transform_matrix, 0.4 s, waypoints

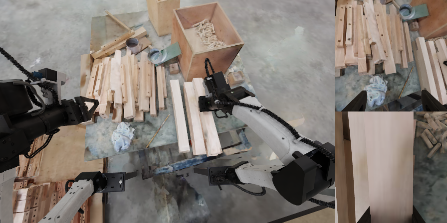R 322 -192 116, 34 6 -94, 7 -100 -4, 40. L 250 248 324, 63 -32 -71, -7 -93 36, 70. Camera 57 12 735, 36 -4 -93, -5 -100 2
right matrix: 0.938 0.068 0.339 0.322 0.050 -0.997 0.063 -0.192 0.342 -0.042 -0.939 0.116; gripper: 0.040
left matrix: 0.770 -0.069 0.635 0.250 0.177 -0.932 -0.316 0.248 0.613 0.356 -0.705 0.324; gripper: 0.070

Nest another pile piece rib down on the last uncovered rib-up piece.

right matrix: 0.916 0.053 0.397 0.325 0.048 -0.999 0.023 -0.206 0.397 -0.002 -0.918 0.117; gripper: 0.000
left matrix: 0.853 -0.040 0.521 0.234 0.172 -0.920 -0.352 0.243 0.493 0.390 -0.778 0.299; gripper: 0.071
